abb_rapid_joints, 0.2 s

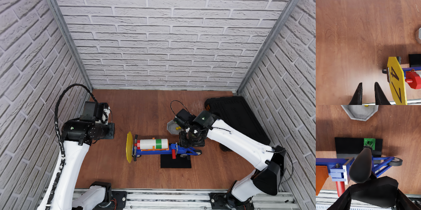R joints 48 91 86 -79 7 45, 219 -95 180, 16 0 -99, 3 -100 0, 62. L joints -5 61 76 -75 0 -5, 237 284 259, 50 -4 -87, -2 -100 4, 17. Camera -115 66 891, 63 -1 -78, 1 -100 2
T_ROB_R: MoveAbsJ [48.1,90.7,86.4,-78.9,7.2,45.4], vmax, fine, tool0;
T_ROB_R: g_MoveTo 61.9;
T_ROB_L: MoveAbsJ [-5.0,60.9,76.0,-74.7,0.0,-5.1], vmax, fine, tool0;
T_ROB_L: g_MoveTo 17.4;

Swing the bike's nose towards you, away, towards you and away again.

T_ROB_R: MoveAbsJ [47.3,89.9,85.4,-77.8,6.2,34.0], vmax, fine, tool0;
T_ROB_R: g_MoveTo 21.0;
T_ROB_L: g_MoveTo 18.1;
